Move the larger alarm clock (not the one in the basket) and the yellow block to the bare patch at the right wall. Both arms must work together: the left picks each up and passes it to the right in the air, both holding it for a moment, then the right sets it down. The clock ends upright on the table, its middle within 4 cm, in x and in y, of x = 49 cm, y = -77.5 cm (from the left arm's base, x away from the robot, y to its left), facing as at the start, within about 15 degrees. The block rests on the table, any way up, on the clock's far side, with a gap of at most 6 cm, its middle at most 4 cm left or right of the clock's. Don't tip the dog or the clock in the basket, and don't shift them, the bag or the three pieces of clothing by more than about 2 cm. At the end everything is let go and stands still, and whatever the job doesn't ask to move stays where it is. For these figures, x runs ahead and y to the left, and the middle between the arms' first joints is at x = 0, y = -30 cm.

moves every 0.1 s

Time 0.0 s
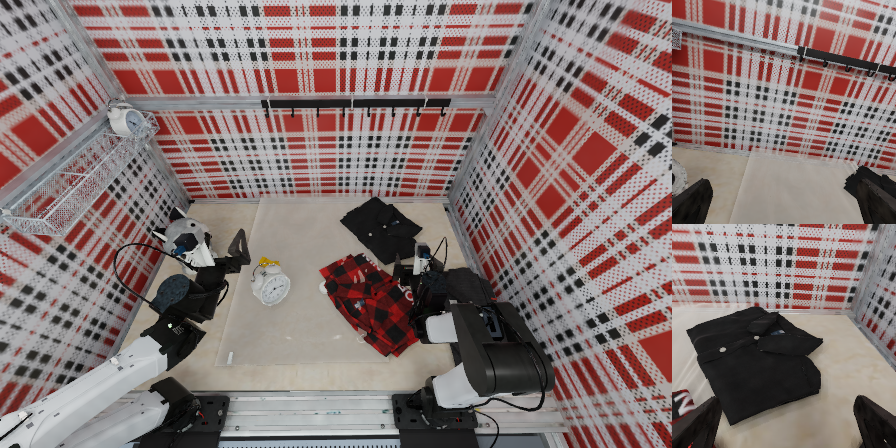C550 R559671360506519598600494495094 L429624347502489599598481495093

L503502502495498498471
L505504505490496495471
L508506508485494492484
L509504510482492489500
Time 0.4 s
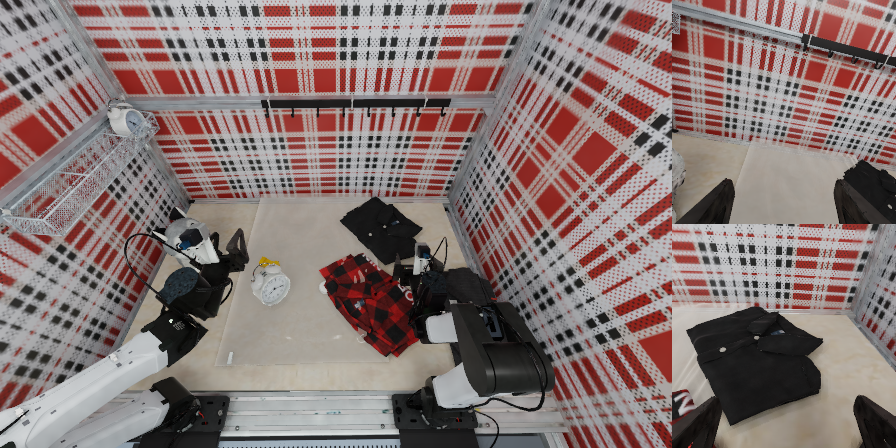C550 R559671360506519598600494495094 L431625348501496600598479499065

L508509510478490488500
L507514510476489488500
L505519508474488488500
L504522507474488489500
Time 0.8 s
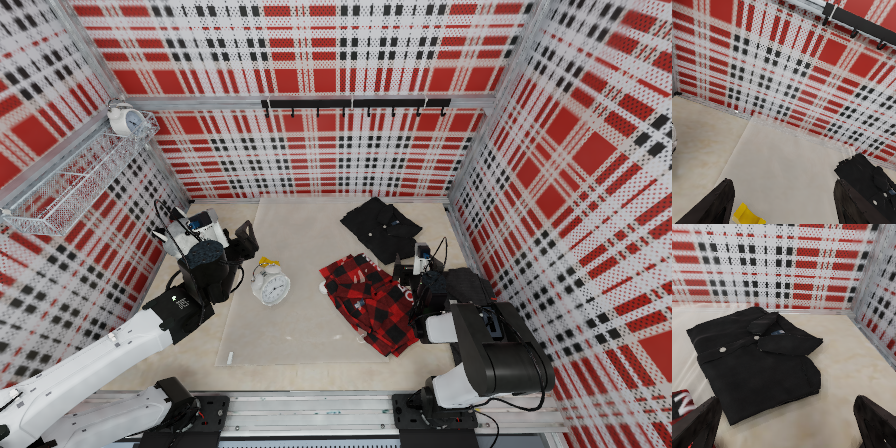C550 R559671360506519598600494495094 L436625353493520598593467514065

L503525505473488489500
L503525504474488489500
L502527503474489489500
L501528502474489489500
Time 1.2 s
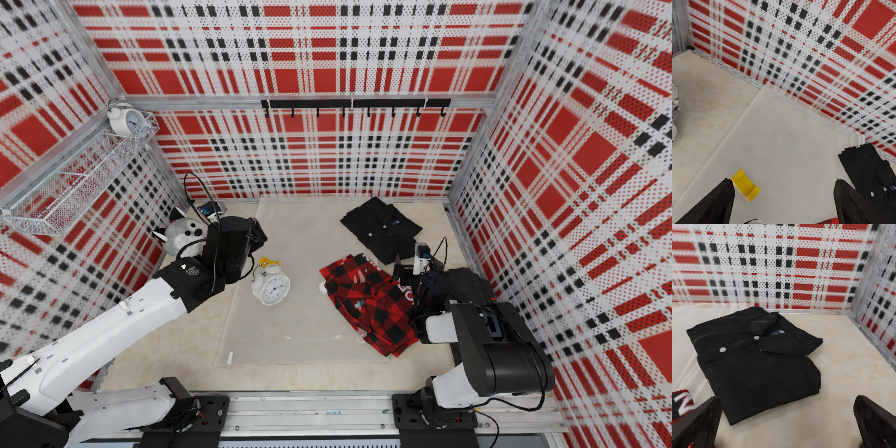C550 R559671360506519598600494495094 L439631357487544589587462531065

L501529501473489488500
L499530501473489488500
L497532501473489488500
L497534500473490488500
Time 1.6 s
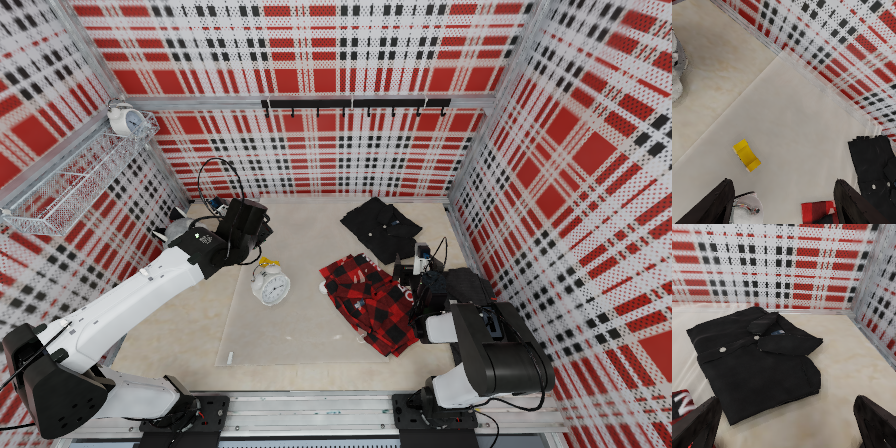C550 R559671360506519598600494495094 L440638360485565574578462549065

L497536500473490488500
L497536500474490488500
L496538500474491488500
L495539500474491488500
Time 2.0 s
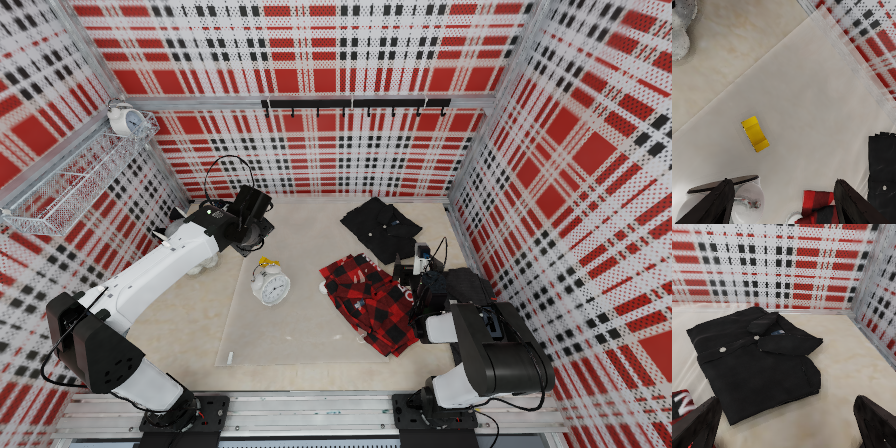C550 R559671360506519598600494495094 L439648363487583555568467565065

L494541500474491487500
L494542501474491487500
L493543500474491487500
L494544501474491487500
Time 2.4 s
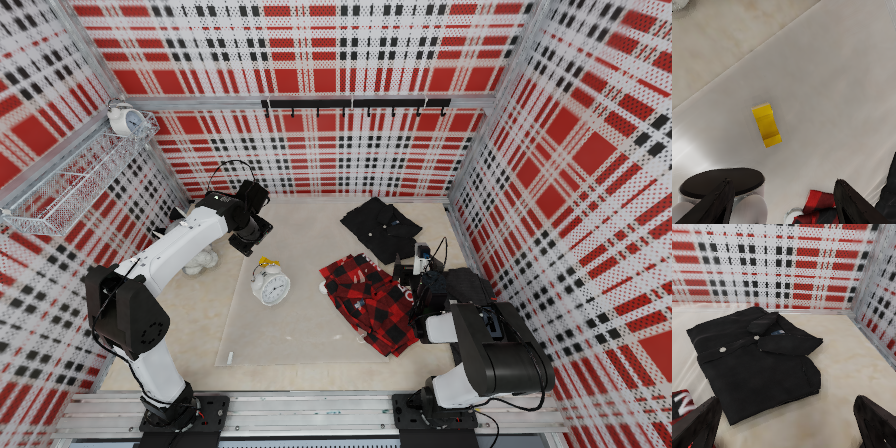C550 R559671360506519598600494495094 L436662366494594533558476578065

L494544500474491488500
L494543500474492488500
L495542498475492488500
L495538496477493489500
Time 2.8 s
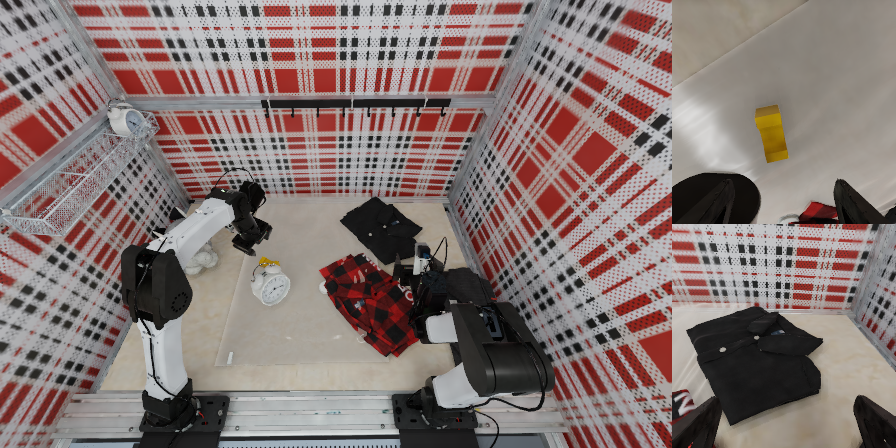C550 R559671360506519598600494495094 L434675371504599512548488587065

L497529493481494492500
L499523491485496494500
L500519490488497495500
L500518491489497496500
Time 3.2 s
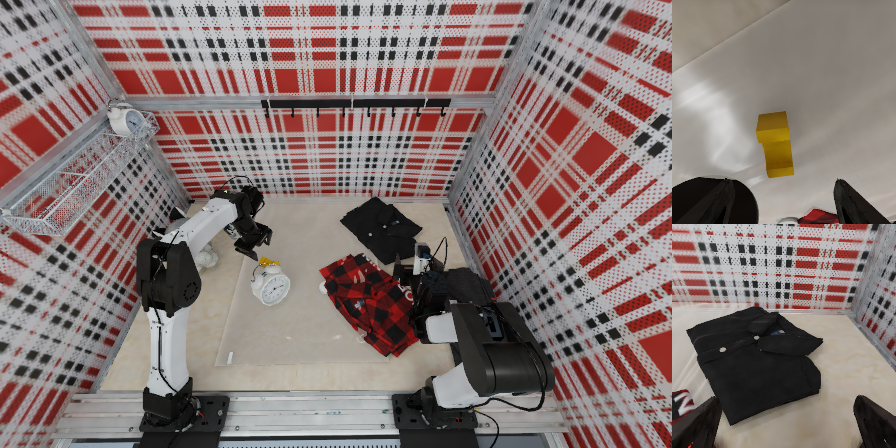C550 R559671360506519598600494495094 L434683371510599501545495589065

L498518493490497497500
L497515493491497498500
L498512493493497499500
L498510493494498500500
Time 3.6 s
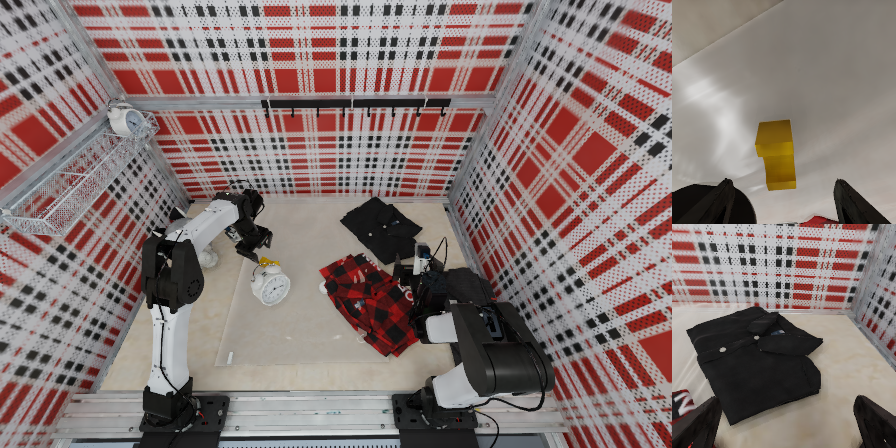C550 R559671360506519598600494495094 L434686371512599497543497590065

L498512493494498500500
L498515493494498500500
L498517493494498500500
L498515492494498501500
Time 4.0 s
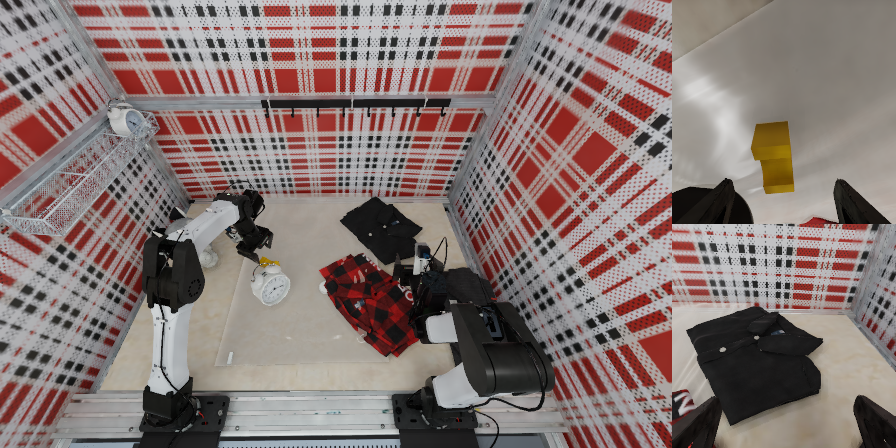C550 R559671360506519598600494495094 L434688371513599497543497590065

L497513492494498501500
L497511492494498501500
L497511491494499501500
L497511491494499501500
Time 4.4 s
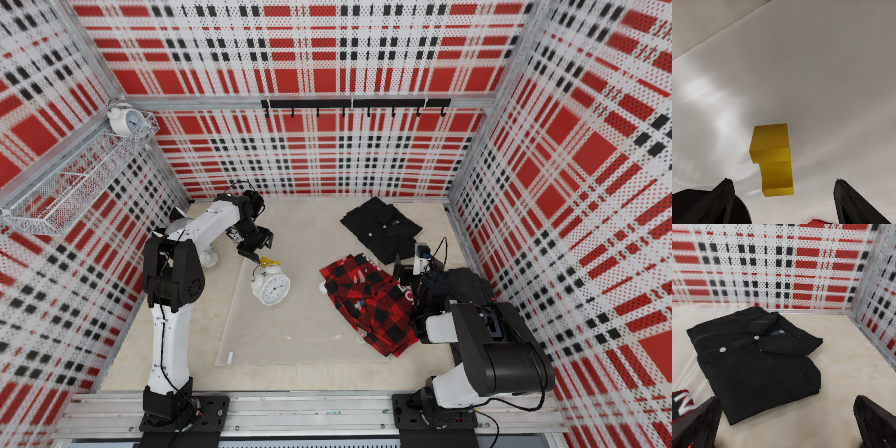C550 R559671360506519598600494495094 L434688371513599497543497590065

L497510491494499501500
L497509491494499501500
L497506492495499501500
L498502493496499500500
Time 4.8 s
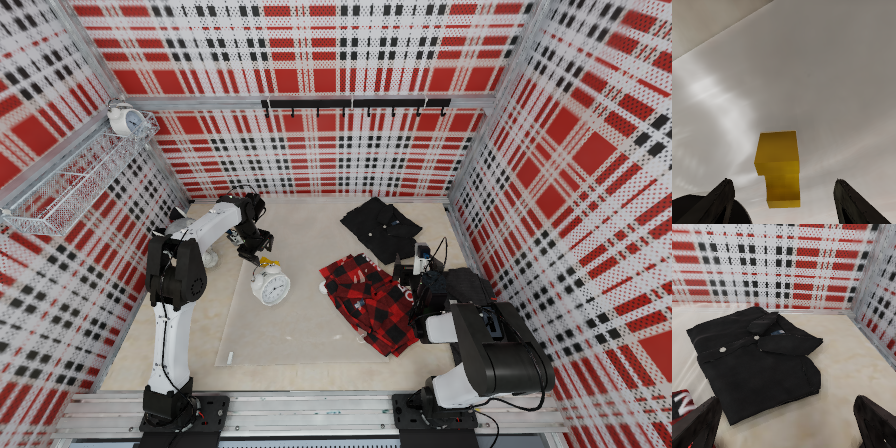C550 R559671360506519598600494495094 L434691370512599493542501591065

L498499496
L499499497
hold
hold
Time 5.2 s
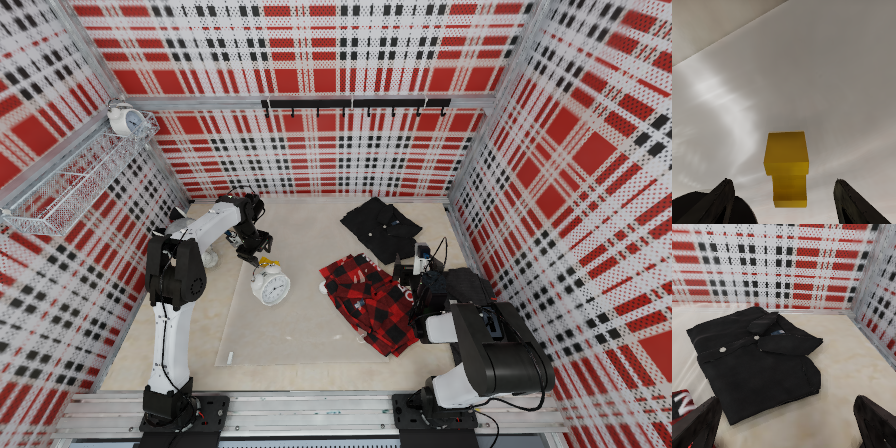C550 R559671360506519598600494495094 L433691369512599491542503591065

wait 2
L502506501501498500500
L503512502501496500500
L504516503501495500500
L505515506502495500500
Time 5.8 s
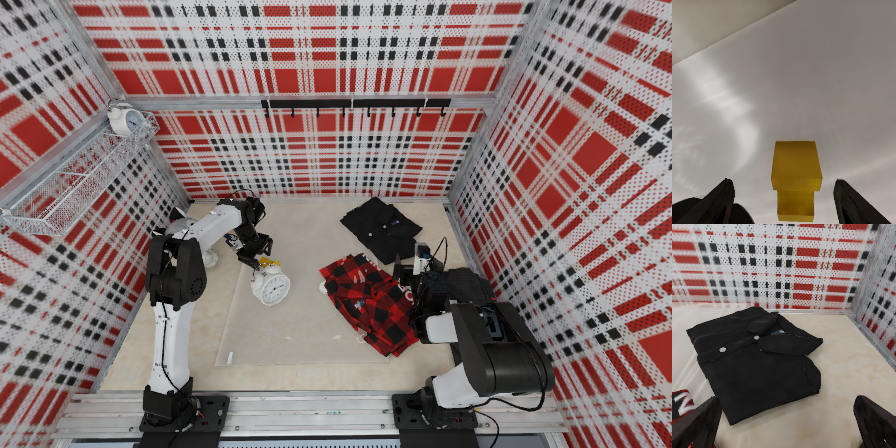C550 R559671360506519598600494495094 L433694368512599490538505592065

L505513508503496500500
L505512507503496500500
L504508506503498500500
L503505506503499500500
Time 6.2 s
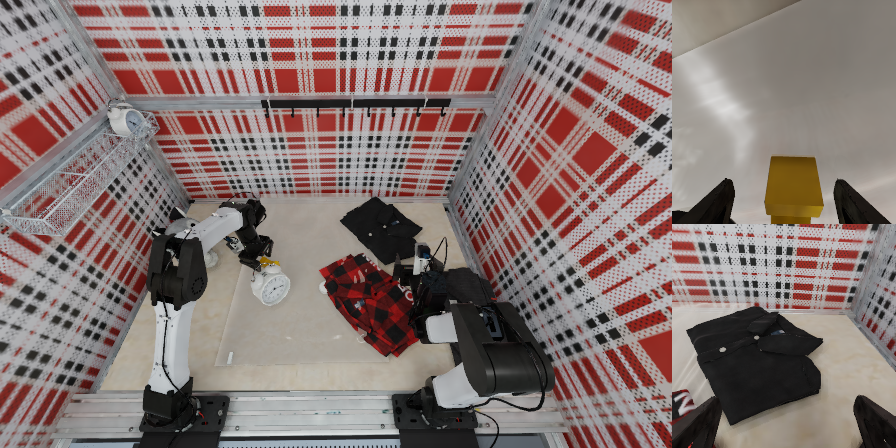C550 R559671360506519598600494495094 L433697368512599491534504594065

L503503506503500500460
L503502505502500500460
L503502504502500500460
L503502503502500500471
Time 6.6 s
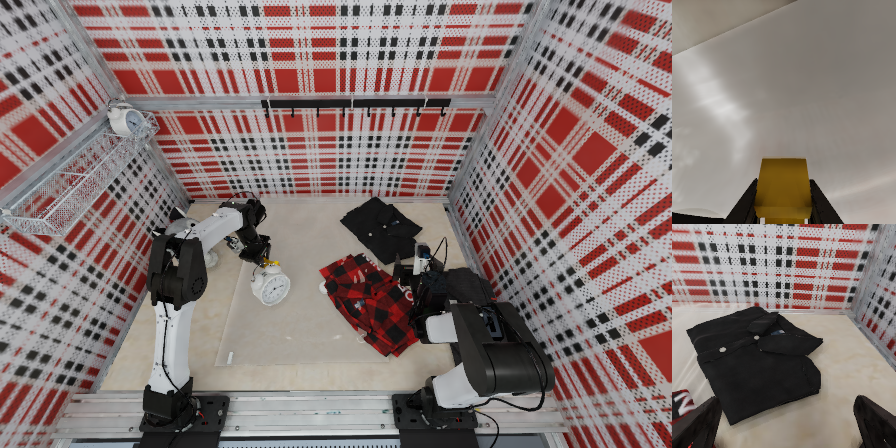C550 R559671360506519598600494495094 L433697369513599492534503594029

L503502503501500500472
L502502502501501499472
L502502502
L502502502
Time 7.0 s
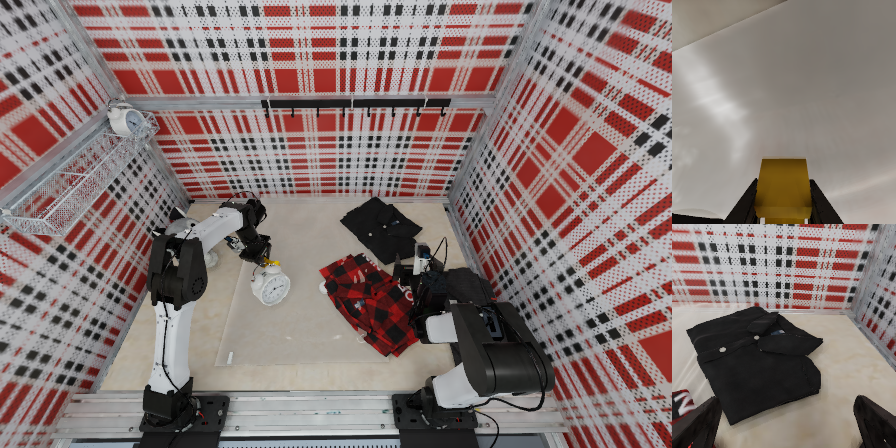C550 R559671360506519598600494495094 L433697369513599492534503594029

L501502501
L501502501
R496497499497498505469 L501494501
R492495498494496509469 L501487500
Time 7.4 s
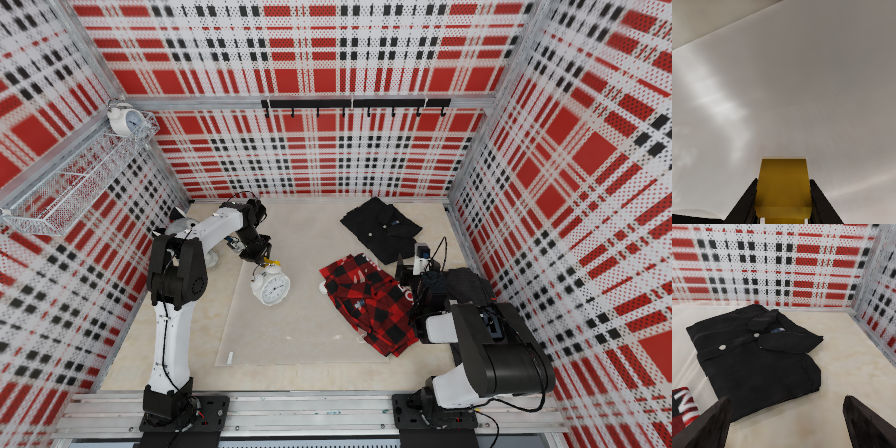C550 R559672359506521598600495495071 L434697369513599493534503594029

R487489498491493515484 L504475503502501498490
R483485500490491520500 L508463506504502497490
R481487500487490523500 L514456510506504493490
R479493498484490524500 L520453512508506489490
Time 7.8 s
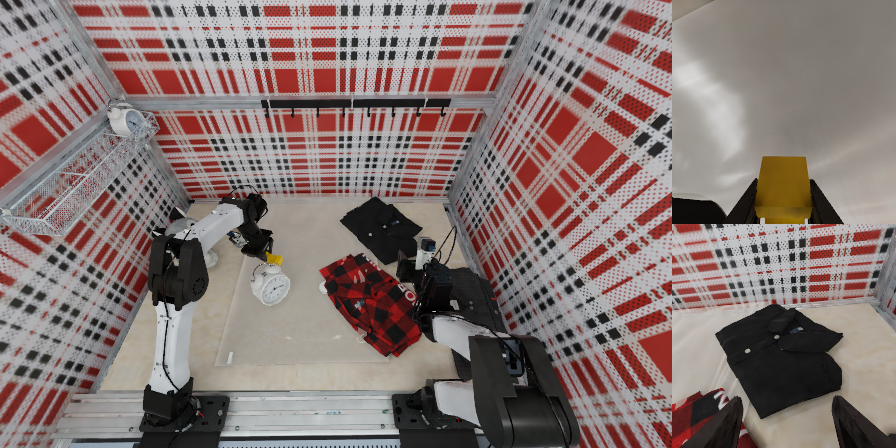C550 R555666359494528596599512503063 L437691373517599497535497593029

R478496495483489525500 L525456514510508486490
R478494495483489525500 L529458515512509484490
R478491494483489525500 L533459519514510482490
R477487494484489525500 L536456524517510480490
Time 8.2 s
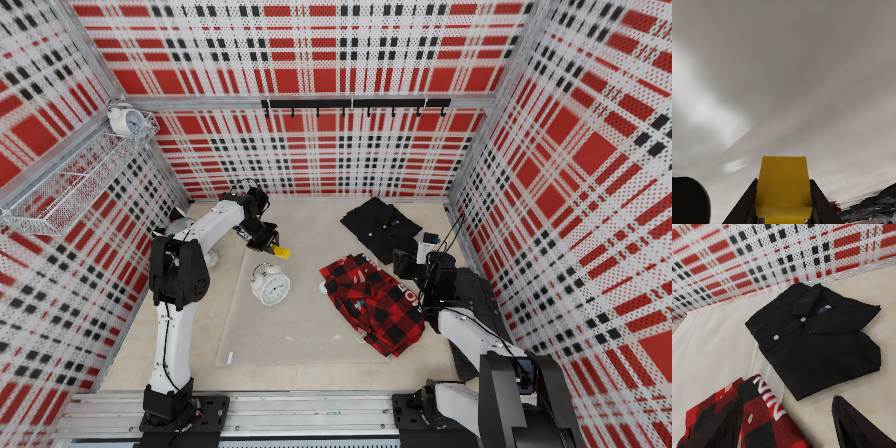C550 R549665358478539589593535508063 L445687377530595502541485590029

R476485494485488525500 L538453527520510479490
R476484493485488526500 L538452527521510478490
R476482493485488526500 L539450523522511478490
R476481493485488526500 L539448519522511477490
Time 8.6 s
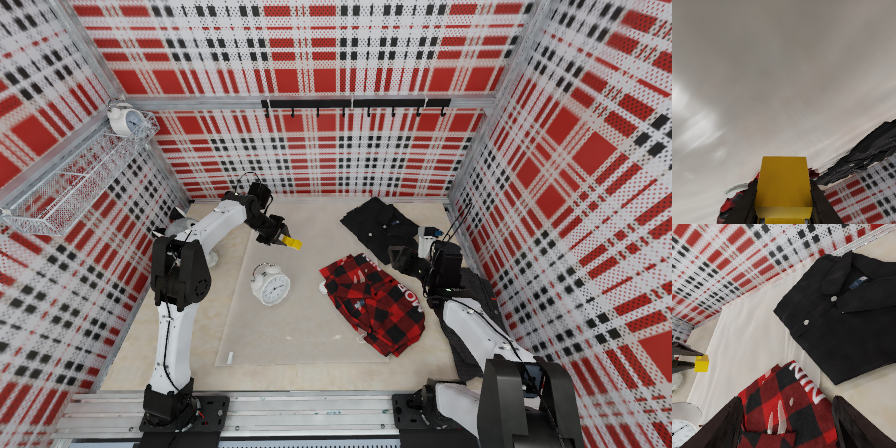C550 R544662357462543582583555510063 L454683382545588511543468584029

R476482493485488525500 L538447512522511477490
R476484493485488525500 L539442509524511476490
R476484493485488525500 L539438506525511476490
R477482493485488525500 L539434505526511475490
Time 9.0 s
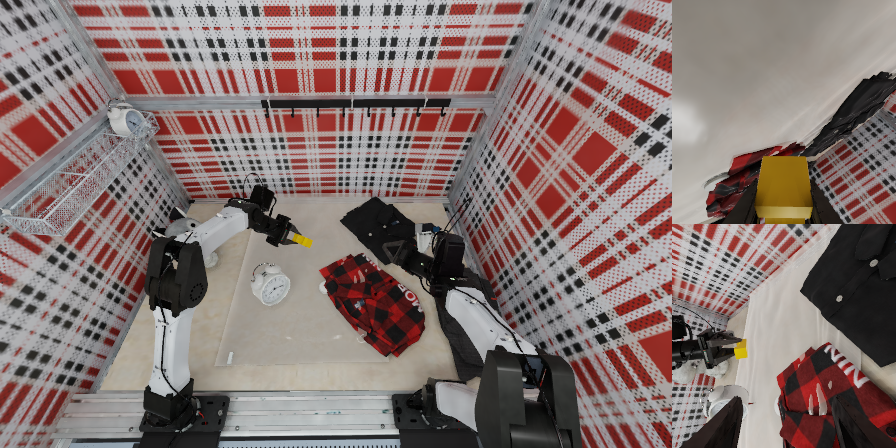C550 R537658356442543569565576508063 L466679383564575517542448574029

R478479494486488526500 L539433503527511475490
R478477494486488526500 L538433500526511475490
R478477493486488526500 L538433496526510474490
R478476493486488525500 L538431493526510474490
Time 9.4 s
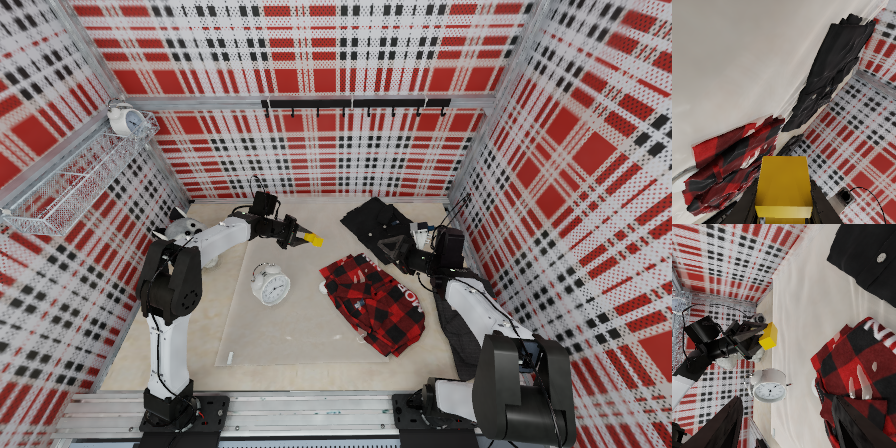C550 R532655355428537559547588502063 L476674380577560520537432563028

R479475494487488525500 L537430489527510474490
R479473495488488525500 L536427488528510473490
R484476497493491518500 L525432494524508479490
R484474498494491518500 L523431493523507479490
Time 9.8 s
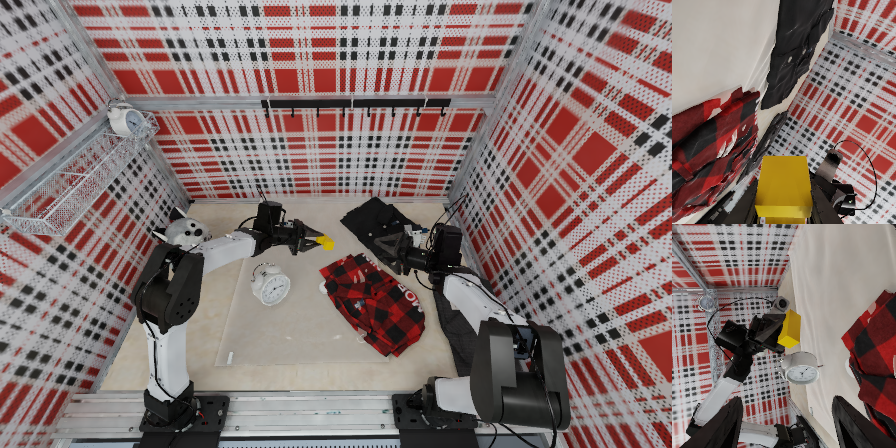C550 R527652353416526548524597489063 L487668374589540520526417549028

R484474498494491518500 L521432491523507479490
R484477499495491516500 L517438489520506482490
R481481499495492514500 L518440487519507483490
R480483499496493512500 L516440489519506484490
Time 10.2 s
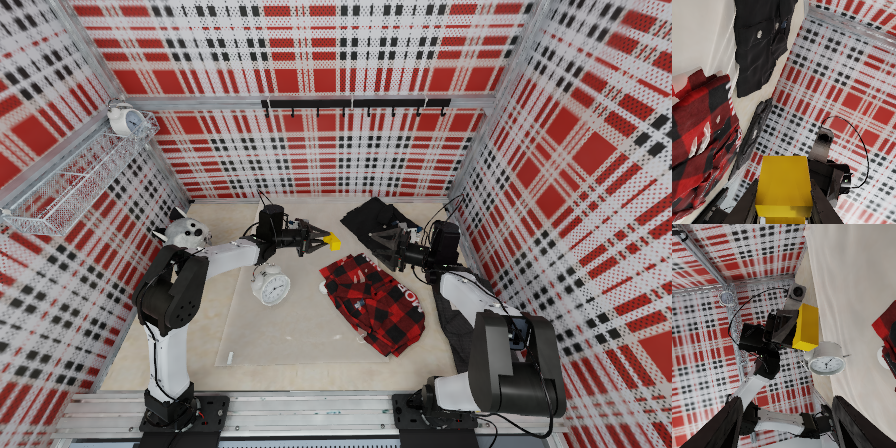C550 R524648354411517543511598484063 L492664371594528519519410540028

R479486499497493511500 L512442490518505485490
R482489499497494509500 L510446491517504486490
R488492500498496507500 L506450494515503488490
R490493500500497505500 L504452495514503490490
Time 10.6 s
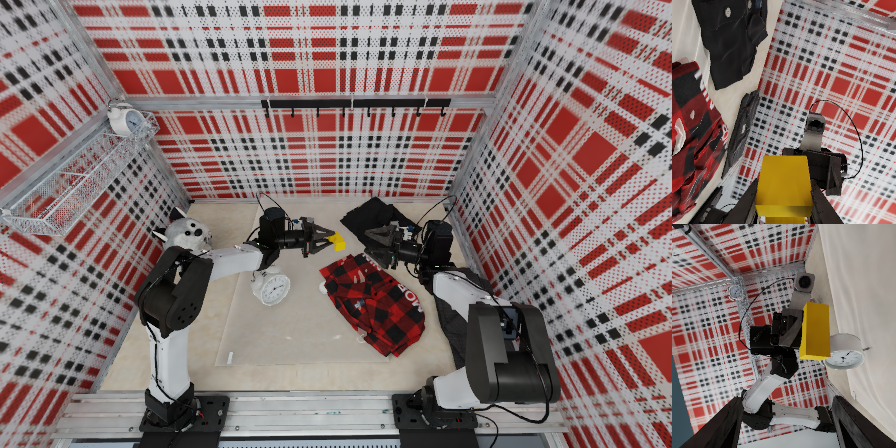C550 R518645355408510538502598480063 L497659369597518518511406532028

R490495500500497503500 L503456495513503491490
R489497500500497502500 L504458494512503491490
R488497501 L505460492511503491490
R489496503 L505462492511503491490
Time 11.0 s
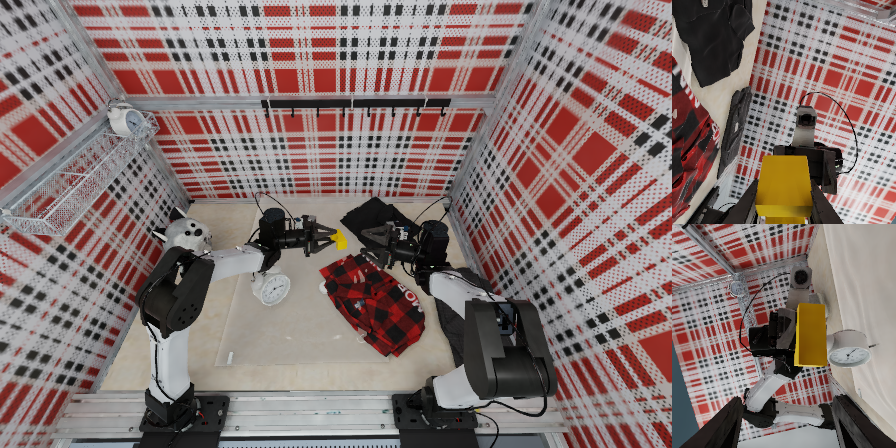C550 R516645355407508536501598479063 L498656368598513517508404529028

R492496503 L502465494510502493490
R496495504 L500467497509502494490
R498495504 L498469498508501495490
R498495504 L498470499508501495490
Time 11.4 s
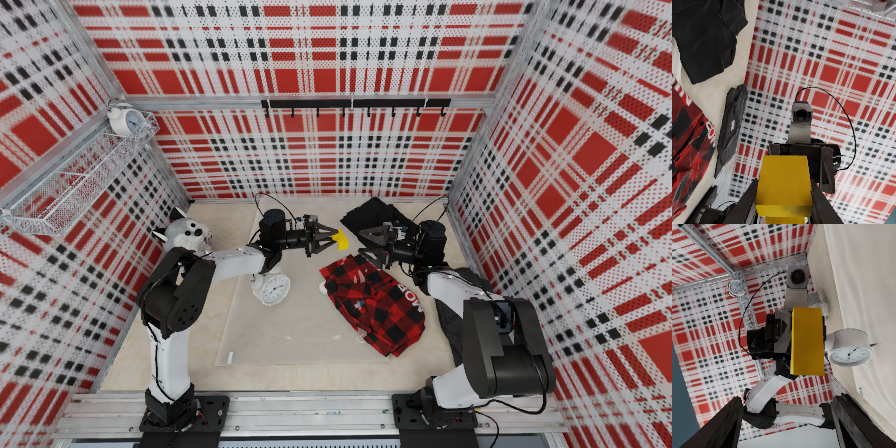C550 R514645355407508535501598478063 L499654367598510516506404527028

R498495503 L498471499508501495490
R498495503 L498471499508501496490
R499495503 L498473499507501496490
R499495503 L498476499506500497490
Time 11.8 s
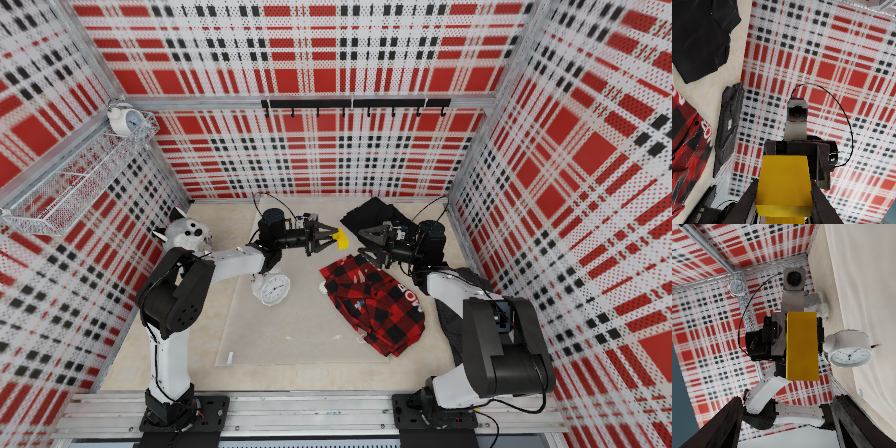C550 R514645355407508535501598479063 L499652366599508515504403524028

R500496502 L498479500505500497490
R500496501 L499486500503500498490
R500498500 L500495501
hold
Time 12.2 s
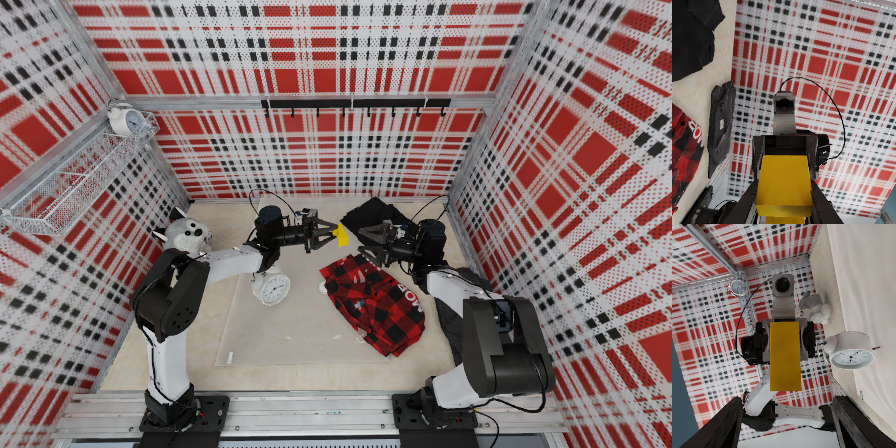C550 R514644355407508535501598480063 L499647366599505515502402520028

L500501502
L500501502
L500501502
L501502501
L501503501
L500504501
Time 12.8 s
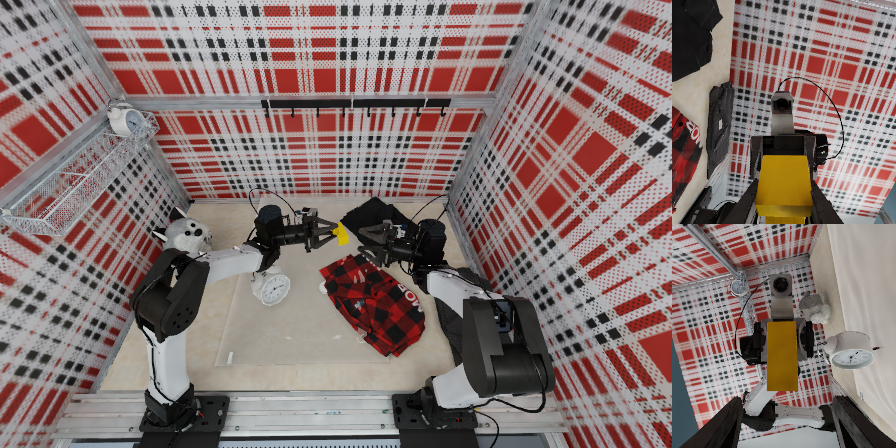C550 R514644355407508535501598480063 L499646366599504515501402519028

L500504501
L500504501
L500504500
R491500503 L500504501
R482500506 L500504500
R476500508 L500504500
R476502511 L500503500
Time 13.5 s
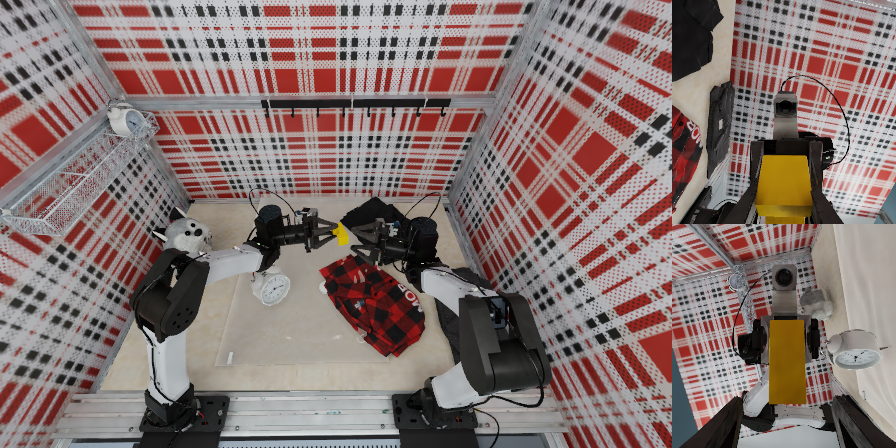C550 R509643356406507533501598481063 L499646366599505515502402520028

R481503512 L500503501
R484503512500503500500 L500503501
R488502510500503500500 L500503500
R490502509500503500500 L500502500
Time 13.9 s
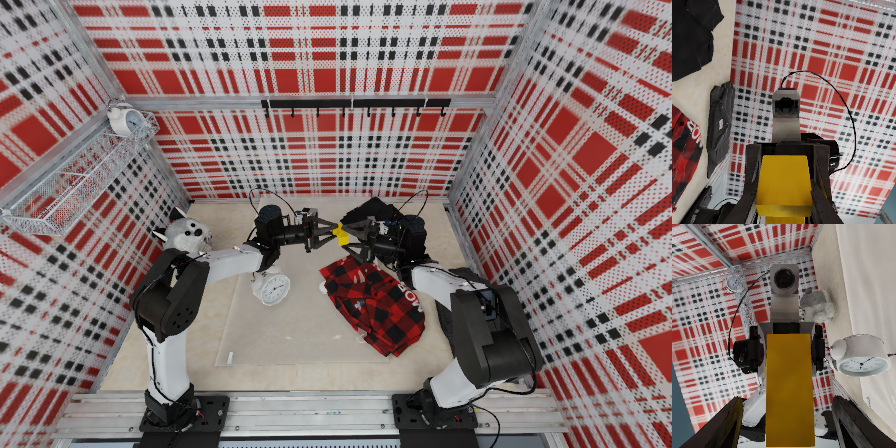C550 R502644358406508533501598481063 L499646366599505515502402520028

R495502507500503500460 L500503500
R498502505500502500460 L500502500
R501503504500502500460 L500502500
R501501504501502500472 L500504500
